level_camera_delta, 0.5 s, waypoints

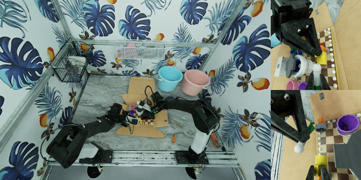R 78 774 384, -73 64 -23, 10 43 90, 13. L 15 753 369, 79 53 31, -9 59 -81, 11. Camera 854, 2 76 64, 100 -3 0

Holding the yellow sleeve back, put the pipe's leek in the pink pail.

R486499505500500500515 L500499500500500500496
